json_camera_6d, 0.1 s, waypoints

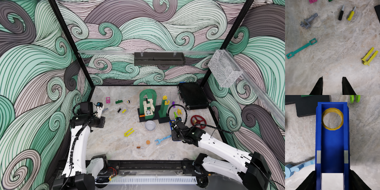R 238 276 820, -4 24 97, 100 -1 5, 53. L -270 174 765, 6 22 97, 99 11 -9, 31. Camera 887, 0 -64 -76
{"right": {"position": [0.238, 0.276, 0.820], "rotation": [-0.023, -0.970, 0.242, 0.999, -0.012, 0.046], "gripper": 0.053}, "left": {"position": [-0.270, 0.174, 0.765], "rotation": [0.127, -0.969, 0.212, 0.990, 0.111, -0.085], "gripper": 0.031}}

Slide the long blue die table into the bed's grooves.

{"right": {"position": [0.168, 0.248, 0.817], "rotation": [0.000, -0.982, 0.190, 1.000, 0.006, 0.030], "gripper": 0.013}, "left": {"position": [-0.270, 0.174, 0.764], "rotation": [0.125, -0.971, 0.205, 0.990, 0.109, -0.084], "gripper": 0.032}}
